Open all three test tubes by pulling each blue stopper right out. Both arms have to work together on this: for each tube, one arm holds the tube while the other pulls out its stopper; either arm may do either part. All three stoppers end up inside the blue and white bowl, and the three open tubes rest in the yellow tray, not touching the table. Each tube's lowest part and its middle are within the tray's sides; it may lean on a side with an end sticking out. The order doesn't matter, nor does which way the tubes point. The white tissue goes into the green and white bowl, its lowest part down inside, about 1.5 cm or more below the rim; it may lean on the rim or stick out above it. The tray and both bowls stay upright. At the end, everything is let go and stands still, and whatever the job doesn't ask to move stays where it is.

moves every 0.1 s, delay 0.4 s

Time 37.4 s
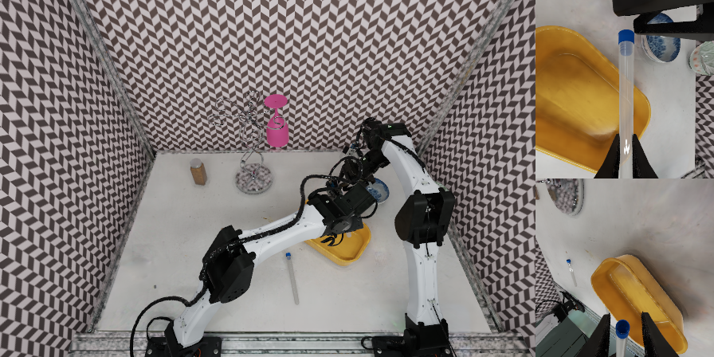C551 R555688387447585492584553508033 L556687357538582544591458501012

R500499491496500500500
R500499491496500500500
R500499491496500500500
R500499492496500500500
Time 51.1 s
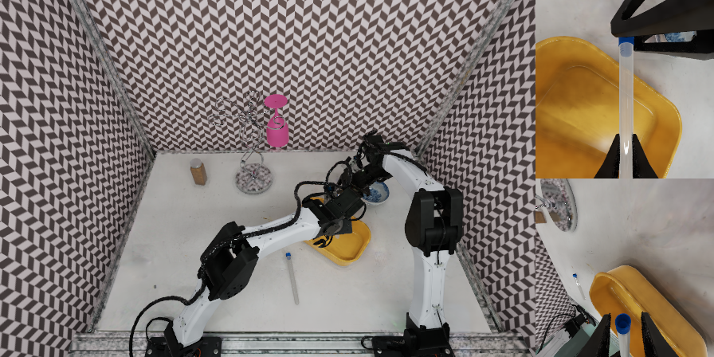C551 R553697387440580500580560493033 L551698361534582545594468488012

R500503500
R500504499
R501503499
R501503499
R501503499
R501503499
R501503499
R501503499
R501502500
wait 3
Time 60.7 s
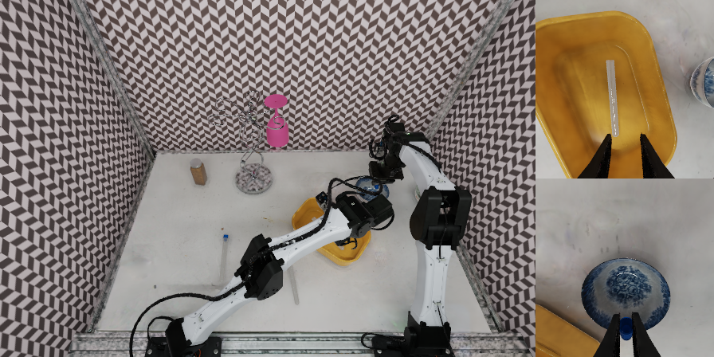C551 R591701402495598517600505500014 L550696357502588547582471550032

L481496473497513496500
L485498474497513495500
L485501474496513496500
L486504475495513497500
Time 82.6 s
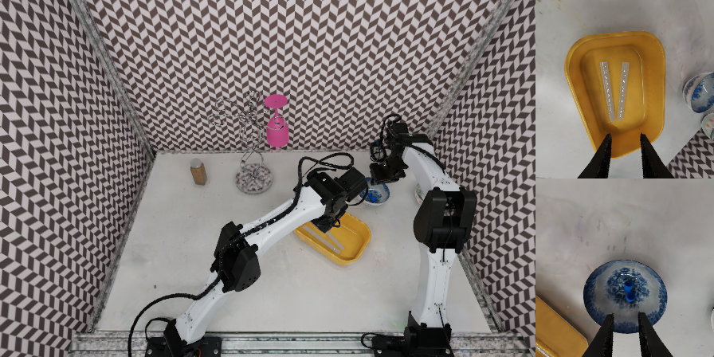C551 R591699401493598521598503519027 L540687359515594531570468564032

R501504501 L467490520511512501500
R501504501 L477488520510510499500
R501505500 L479489517511510499500
R500505500 L477494513512511501500
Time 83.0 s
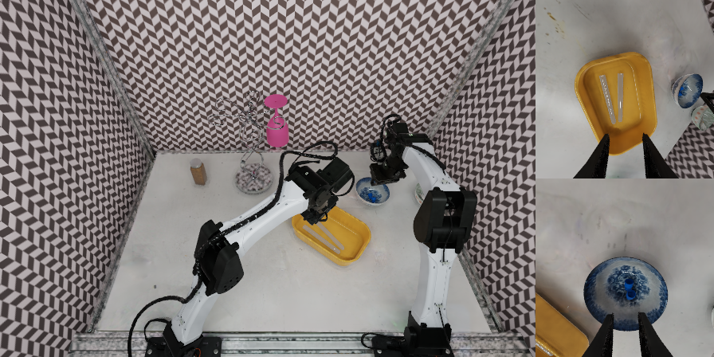C551 R591699401493598520598503519027 L533680362520591536573462556035

R500504500 L469501509511512503500
R500503500 L477497511510510502500
L477496510510510502500
L477500505510511503500
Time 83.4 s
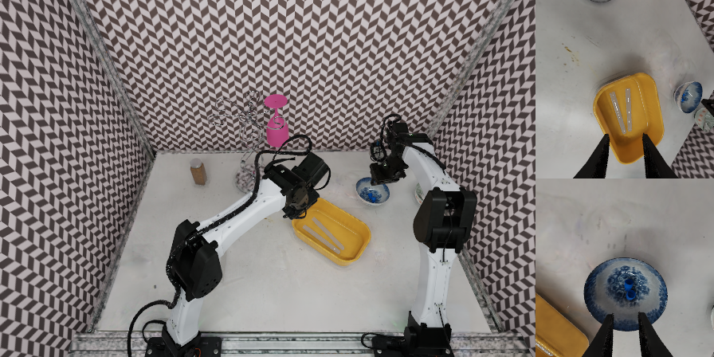C551 R591699401493598520598503519027 L521679366521589540578460549035

L469507499508512506500
L478502502507509504500
L479502502507509505500
L478506498506511506500
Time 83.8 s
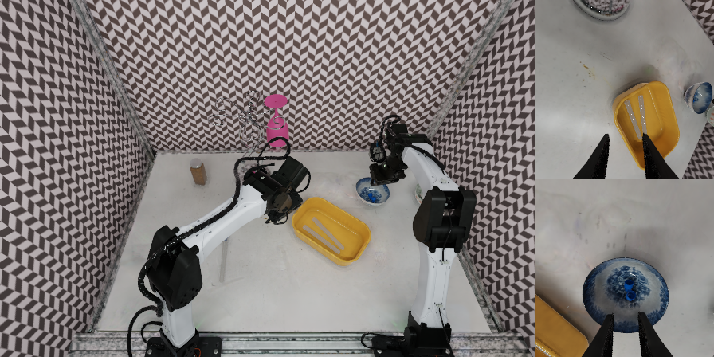C551 R591700401493598519598503519027 L510682365521588542583461541035

L470512492504512508500
L477507496504509506500
L479506495504509506500
L479509493502511507500
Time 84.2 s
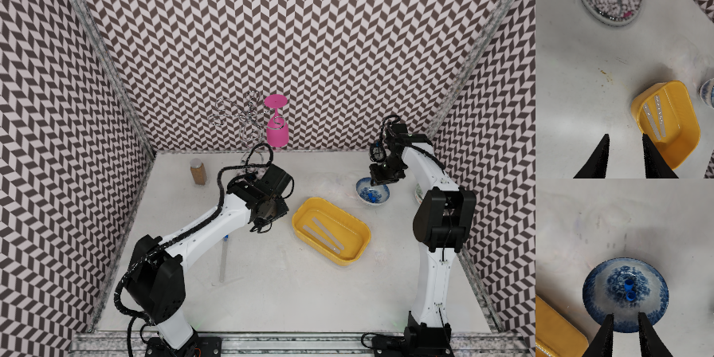C551 R591700401493598519598503519027 L500685362520588542587465533035

L472515487500512510500
L478510493501509508500
L478512490499510509500
L476514487497511510500
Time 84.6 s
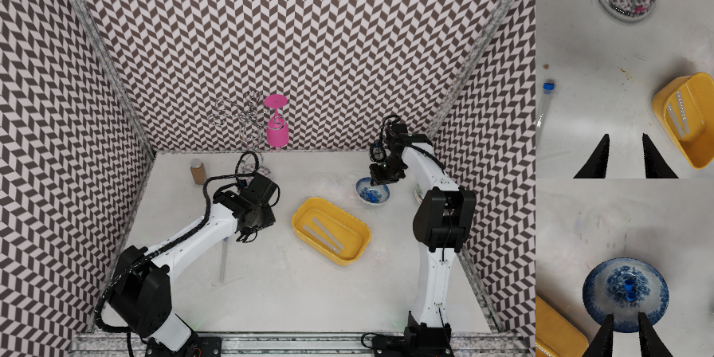C551 R591700401493598519598503519027 L491689358517590540592471526035

L469519483494512512500
L477514487495509509500
L477514487494510509500
L476516485492511509500
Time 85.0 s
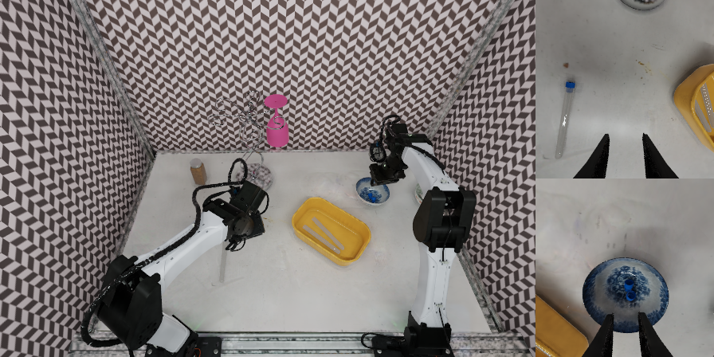C551 R591700401493598519598503519027 L483694353513592537596479520035

L472519482490512510500
L475520483491510509500
L481519486494509506500
L485516490496507504500
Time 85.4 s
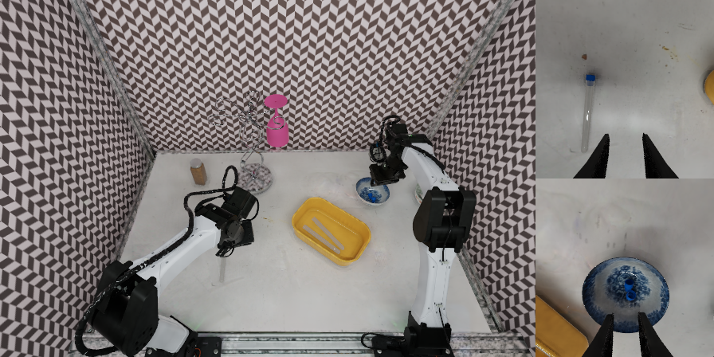C551 R591700401493598519598503519027 L475699348508595530598488514035

L488512494498506503500
L492508499500505502500
L495507501500504502500
L495506502501504501500
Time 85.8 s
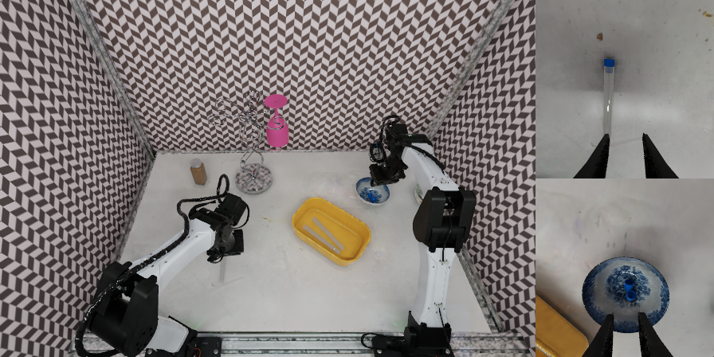C551 R591700401493598519598503519027 L467706342502598519600496508035

L495506502501503501500
L494507501500503502500
L495506502500503502500
L497504503501503501500
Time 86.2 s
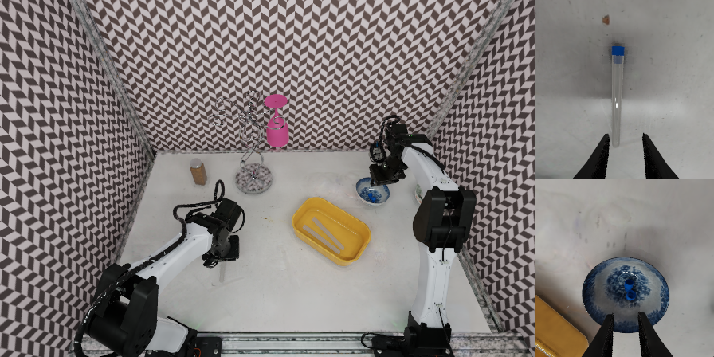C551 R591700401493598519598503519027 L464709339501599517600498505035

L498503503
L499502504
L500500505
L500500505
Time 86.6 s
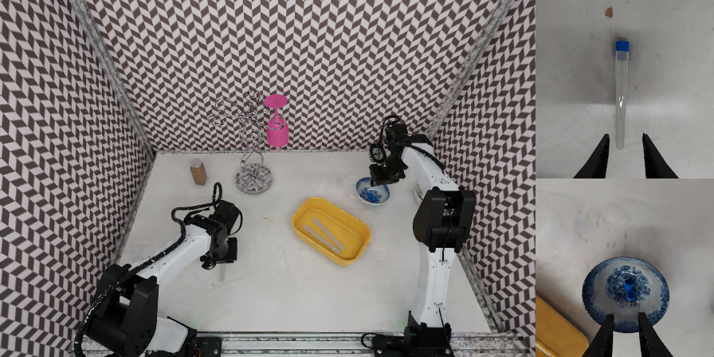C551 R591700401493598519598503519027 L462710338500599515600499504035

L499500504
L499500503
hold
hold
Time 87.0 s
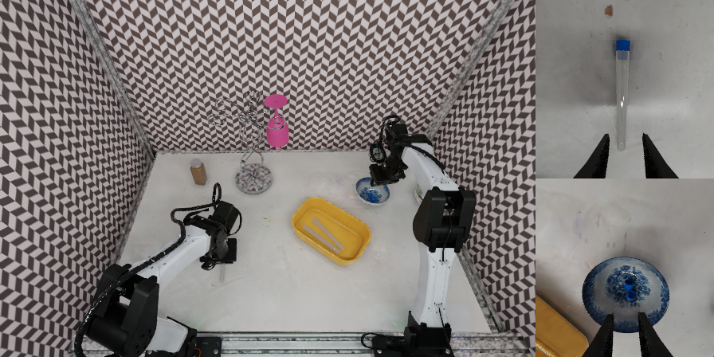C551 R591700401493598519598503519027 L462711338501599516600499503035

hold
R495498498500501500515 L497515500
R490496495499501501515 L495530500500501501500
R491496495499501501508 L495531498
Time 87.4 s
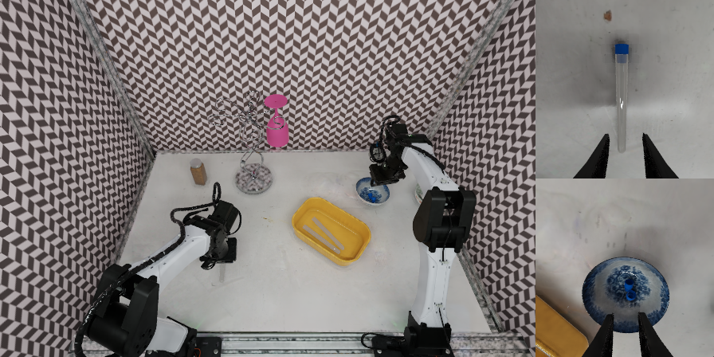C551 R591700401493598519598503519027 L462711339501599517600499502035

R484491493499501503500 L497526500
R478488489497502506500 L501517505
R472485484495503509500 L501513506
R468481481494503512500 L500511502
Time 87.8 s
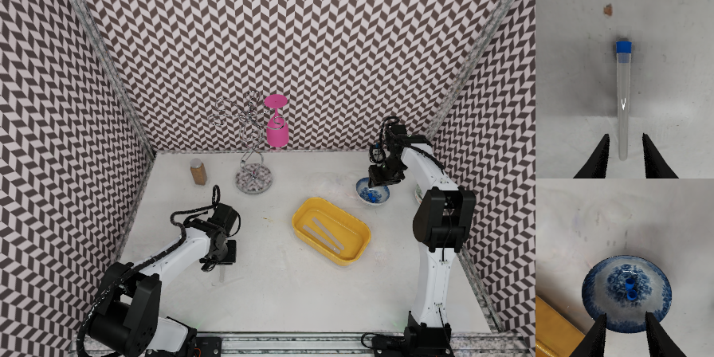C551 R591701400493598518598504518041 L461716338500599516600499501035

R466478481493503513500 L500507501
R465476482494503514500 L499505500
R464475482494503515500 L500505500
R464478481493503516500 L500505500
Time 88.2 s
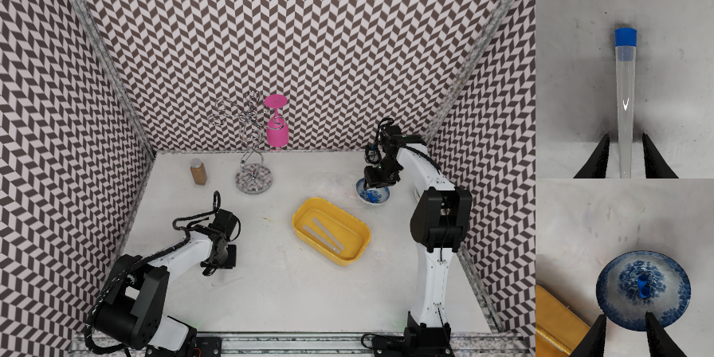C551 R585702397489598514598508516042 L461721339501599517600499500035

R464477480493503516500 L500505500500500500494
R464476481493503516500 L499506500500500500494
R463476482494502516500 L500506500499500500491
R462476481494501516500 L500506499499500500494
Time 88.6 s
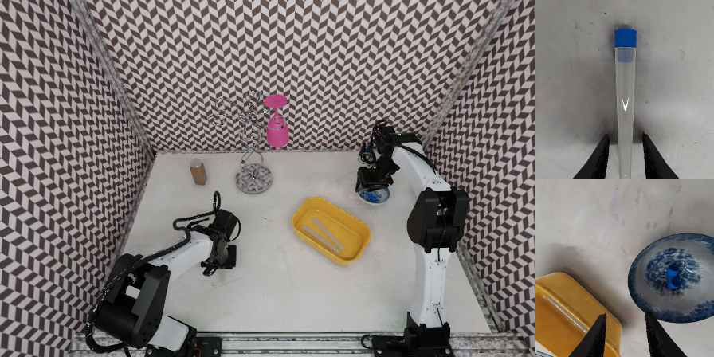C551 R577699393479597506597521512042 L461721339501599517600499500035

R463476481494501516500 L501506499499500500473
R463476480493501516500 L501506497498500500476
R464477478492501516500 L500506496498500500489
R463478477492501517500 L501506496498500499489
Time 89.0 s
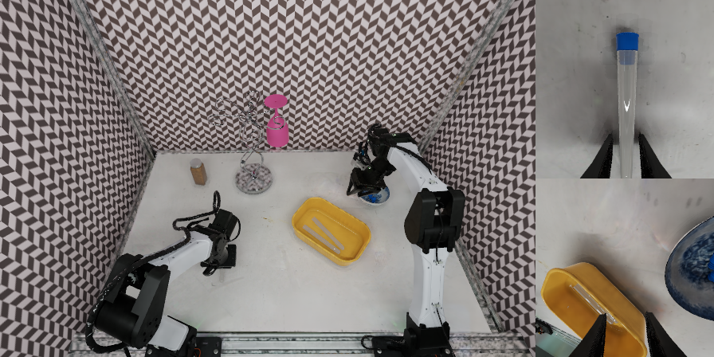C551 R568698388466594499594534508042 L460721339500598518600500501026

R463478476492501517500 L508496496498500499489
R463477477492500517500 L516486496
R465477481494500516500 L526476497498501498490
R468478483495500515500 L533468500500500495490
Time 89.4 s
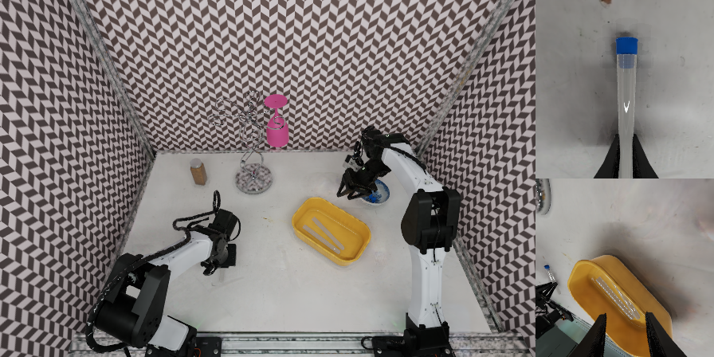C551 R558696384455589492589546504042 L460721340500598519600500501013

R472480483495500514500 L533468500500499494490
R471482486497500512500 L533470496499499493490
R470483487499500511500 L535469495499499492490
R469484488500500511500 L536469495499499492490
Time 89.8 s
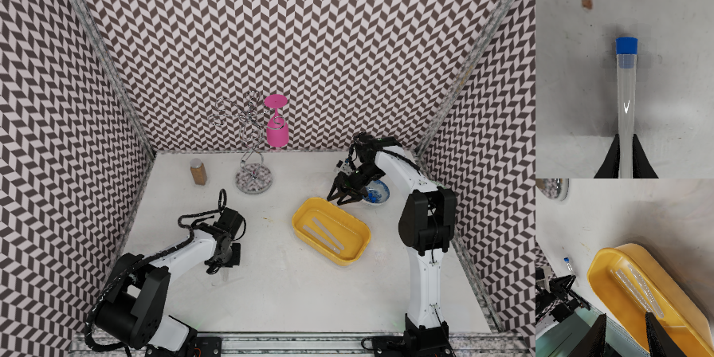C551 R549695379444581485583557499042 L465718340501598519600499498013

R477483492501501509500 L537469496499499491490
R486482498502501507500 L538470496499499491490
R492481501503501506500 L537473496498500492490
R494482501503501505500 L539476496497500492490
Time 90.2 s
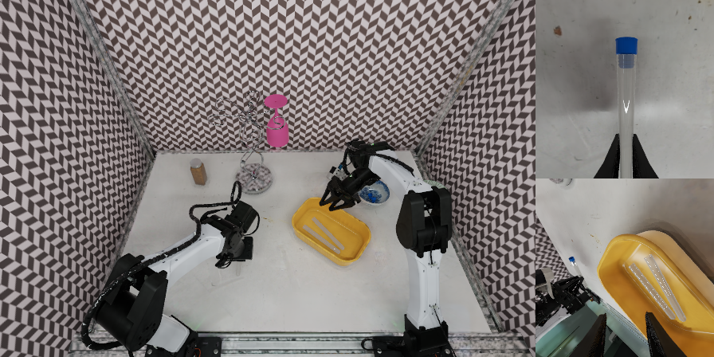C551 R542696374438576479578562495042 L476709341508597521600493495013

R495482500503500505500 L540477497497500492490
R495482500503500505500 L540478497497500493490
R496484499503500504500 L541480498497500493490
R497488499502500503500 L543482499496500493490
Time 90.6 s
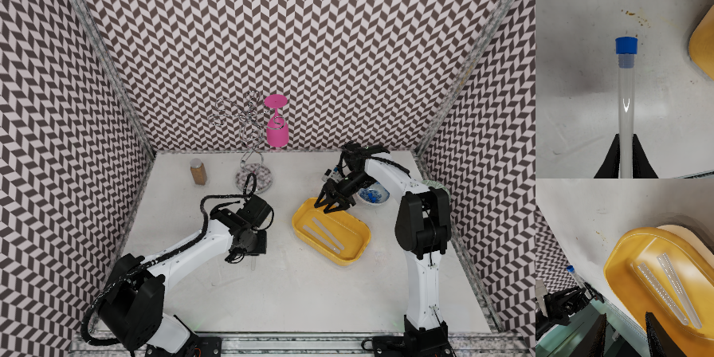C551 R538696373436574479576565494042 L488701342517596523599485493013

R498494500 L542485500496500493490
L543491501496500494490
R500503500 L543496502496500494490
R500503500 L541499503496500495490
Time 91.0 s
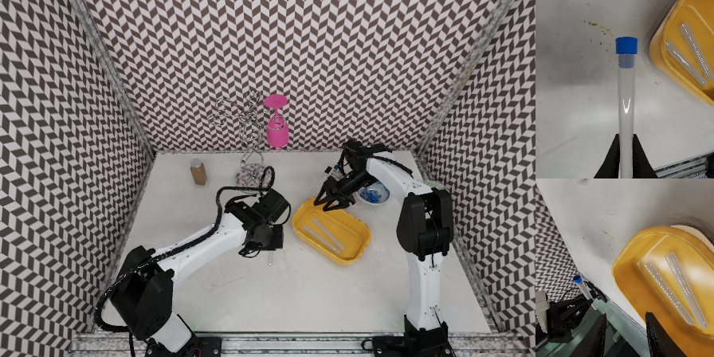C551 R537692373433572481574567496042 L501695343524595522597478490013

R500503500 L531498502497499495490
R500503500 L527497503499499496490
R500503500 L524497503499499497490
R500503500 L525498503500499497490
